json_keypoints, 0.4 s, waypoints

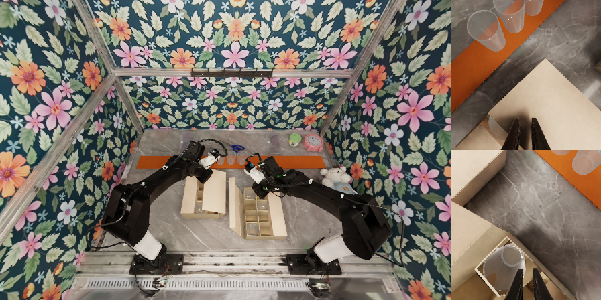R 289 -96 97, 34 34 -88, 70 -72 -1, 11. L 349 120 120, 37 -36 -86, -72 -70 -2, 13. Camera -125 41 883, 63 0 -78, 0 -100 0
{"right": {"points": [248.9, -137.1, 202.5, 278.5, -85.3, 97.3, 300.2, -107.5, 97.0]}, "left": {"points": [305.3, 162.7, 223.7, 337.4, 108.5, 120.2, 360.9, 131.2, 120.8]}}

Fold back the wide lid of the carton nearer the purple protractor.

{"right": {"points": [249.8, -134.7, 200.4, 281.4, -82.7, 95.8, 302.5, -104.9, 95.7]}, "left": {"points": [305.7, 170.5, 208.0, 334.2, 117.9, 102.8, 356.7, 139.7, 102.7]}}
